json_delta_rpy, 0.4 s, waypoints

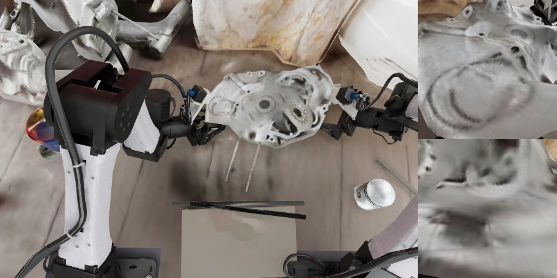R 424 -297 24, 49 70 -52, 87 -45 22, 92. L 382 12 28, 34 -86 -37, -83 -46 32, 58. Camera 62 27 684, 37 0 -93, 1 -100 0

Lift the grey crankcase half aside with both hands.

{"right": {"position": {"x": 3.8, "y": -0.2, "z": -4.4}, "rotation": {"roll": -2.5, "pitch": -0.3, "yaw": 0.9}}, "left": {"position": {"x": 2.2, "y": -2.1, "z": -6.8}, "rotation": {"roll": 0.5, "pitch": 1.2, "yaw": 1.0}, "grip": 0.62}}
